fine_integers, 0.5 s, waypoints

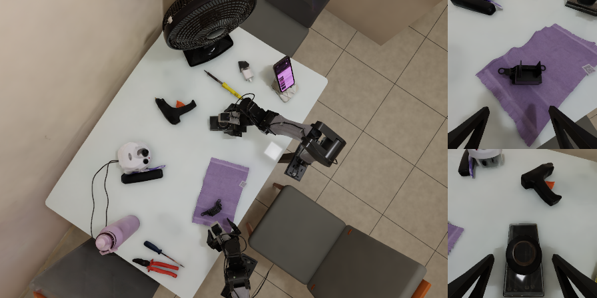R 384 -285 60, 66 35 -66, 47 -88 -1, 92. L 195 137 64, 60 -34 -72, -50 -87 -1, 92. Camera 308 -123 1227, 3 -4 -100, -88 -47 0
38436,-28490,5956,-26143,-6507,-11722,9200,19509,13680,6353,26661,-7131,10684,9200

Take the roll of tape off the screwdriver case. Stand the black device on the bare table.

38392,-28313,5904,-25984,-6633,-11707,9200,19648,13355,6283,26564,-7198,10705,9200
